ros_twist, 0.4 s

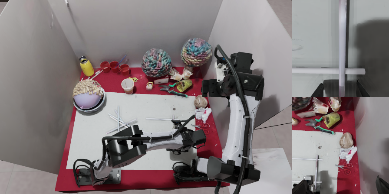R 281 -279 307, 48 -1 -88, -2 -100 0, 92. L 132 -136 18, 20 1 -98, -7 -100 -2, 42. Camera -96 5 931, 49 -1 -87, -3 -100 -1

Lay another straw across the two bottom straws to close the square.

right_twist: {linear: {x: 0.000, y: 0.000, z: 0.000}, angular: {x: 0.00, y: 0.00, z: 0.00}}
right_gripper: {position: 0.092}
left_twist: {linear: {x: 0.019, y: 0.038, z: 0.123}, angular: {x: -0.01, y: -0.05, z: 0.04}}
left_gripper: {position: 0.042}
